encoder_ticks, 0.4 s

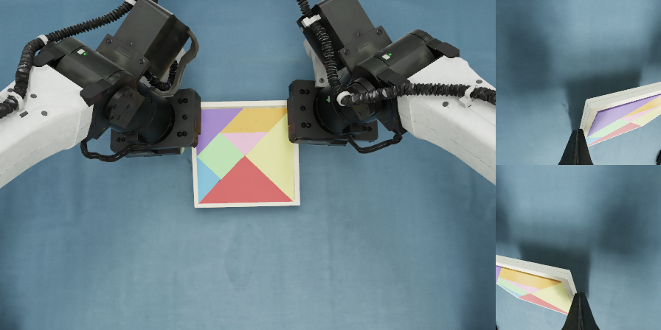R joints 34 100 69 -43 -12 33, 291 -75 74, 11 32 -94, 6 -95 -31, 0. L joints -35 99 67 -43 13 -35, 277 73 71, 8 -33 -94, -3 -94 33, 0. Camera 2 1 853, 30 -1 -96, 0 -100 1
2432,3189,2833,1558,1917,2419,0,1655,3177,2811,1559,2197,1649,0

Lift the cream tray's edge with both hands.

2436,3157,2829,1590,1913,2437,0,1647,3145,2806,1603,2177,1647,0
